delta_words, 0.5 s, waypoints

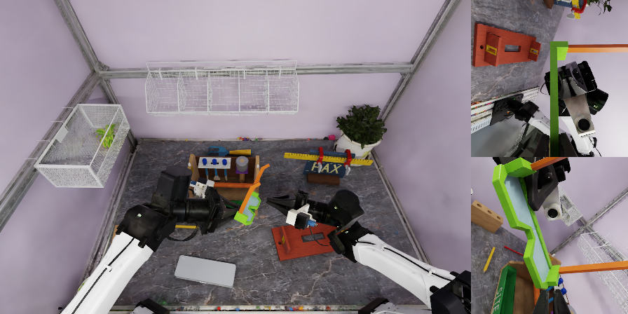R 90 598 331, -97 -5 24, 20 -72 66, 3. L -6 564 285, 87 44 21, 35 -87 35, 7. Camera 872, -1 77 64, 100 2 0

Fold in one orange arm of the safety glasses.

R left 24 down 9 away 97 tipnear 41 cw 9 tipright 7 close 1 L left 19 down 47 away 30 tipaway 14 tipleft 14 close 7
